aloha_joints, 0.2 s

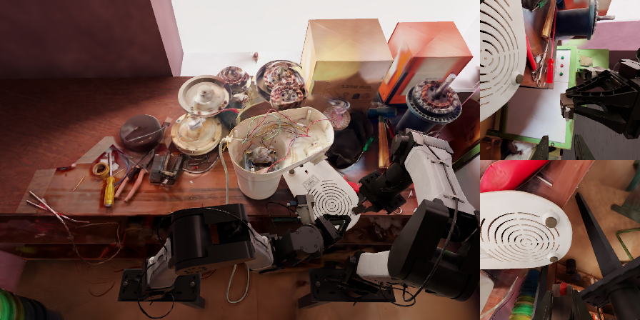R joints -21 81 55 -75 -9 36, 181 -291 120, -11 21 -97, -85 -53 -2, 19. L joints -79 118 45 62 -19 -93, 143 -233 117, 48 -85 -19, 9 -17 98, 27. Camera -93 20 858, 50 2 -87, 0 -100 -2
[-1.386, 2.059, 0.780, 1.079, -0.332, -1.628, 0.29, -0.359, 1.416, 0.968, -1.301, -0.153, 0.632, 0.21]

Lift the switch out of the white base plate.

[-1.367, 2.024, 0.808, 0.982, -0.293, -1.643, 0.28, -0.359, 1.415, 0.968, -1.301, -0.153, 0.632, 0.00]
